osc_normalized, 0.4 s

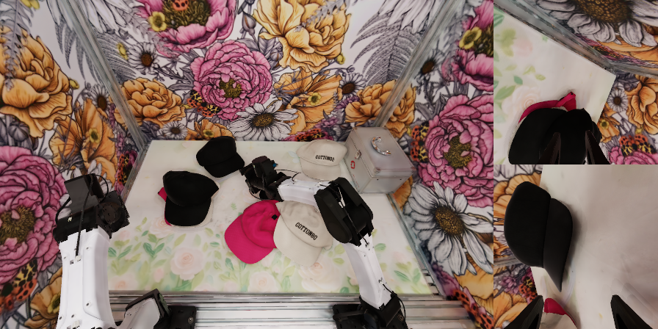R 500 58 54, 65 49 -59, -39 -45 -81, 66. L 262 441 210, 57 29 -77, 68 36 64, 26. Camera -61 58 795, 64 -1 -76, -1 -100 0

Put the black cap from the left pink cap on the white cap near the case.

[-0.002, 0.055, -0.087, 0.059, 0.012, -0.060, -0.43, 0.000, 0.000, 0.000, 0.000, 0.000, 0.000, 0.43]
